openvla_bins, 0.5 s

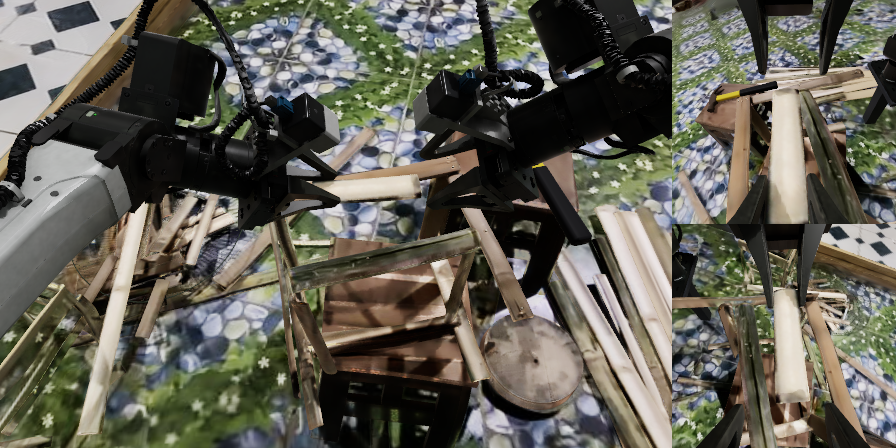R 104 -50 527, -75 32 58, -3 -89 46, 57. L -10 -40 543, 87 15 46, 8 89 -44, 29. Camera 961, 0 -59 -80

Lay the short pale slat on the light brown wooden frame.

128 128 128 128 127 128 152 128 128 128 128 128 128 65
